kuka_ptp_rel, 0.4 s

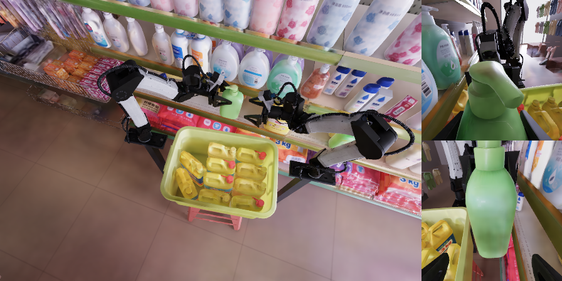R joints 53 77 29 36 -31 -5, 162 -65 342, 9 98 -18, 99 -10 -2, 93. L joints -52 88 40 47 44 4, 168 23 395, -10 -100 0, -99 10 -6, 61. Camera -407 -17 1077, 45 10 -89, 22 -98 0

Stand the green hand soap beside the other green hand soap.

R: PTP_REL {A1 0.00, A2 0.00, A3 0.00, A4 -0.07, A5 0.00, A6 0.00}
R: GRIP(93.7)
L: PTP_REL {A1 -0.13, A2 -0.55, A3 -0.11, A4 -0.68, A5 -0.39, A6 0.27}
L: GRIP(21.3)
